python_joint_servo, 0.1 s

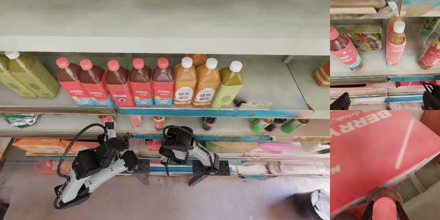R joints 74 131 22 58 33 -107, 174 41 231, 67 36 -65, -1 88 48, 28. L joints -53 9 53 -91 -41 -35, 106 270 560, 84 -3 -54, -2 -100 2, 93. Camera -185 31 1297, 51 1 -86, 2 -100 0
right.servo_j([1.287, 2.288, 0.389, 1.016, 0.578, -1.875])
right.gripper.move(0.028)
left.servo_j([-0.930, 0.151, 0.929, -1.583, -0.711, -0.615])
left.gripper.move(0.093)

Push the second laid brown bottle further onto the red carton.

right.servo_j([1.250, 2.312, 0.398, 1.061, 0.598, -1.910])
right.gripper.move(0.000)
